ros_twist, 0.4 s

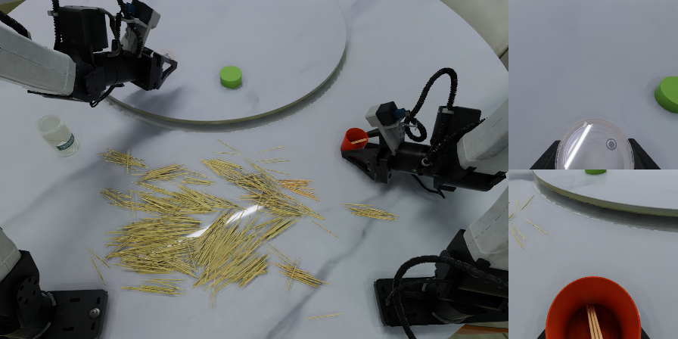R 303 -231 12, 52 76 -39, 82 -57 -2, 44. L 483 159 86, 71 -52 -46, -59 -81 2, 50. Camera -86 2 561, 53 -4 -85, -4 -100 3

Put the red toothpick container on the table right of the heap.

right_twist: {linear: {x: 0.000, y: 0.000, z: 0.000}, angular: {x: 0.00, y: 0.00, z: 0.00}}
right_gripper: {position: 0.033}
left_twist: {linear: {x: 0.011, y: 0.016, z: -0.041}, angular: {x: -0.01, y: 0.00, z: 0.07}}
left_gripper: {position: 0.038}
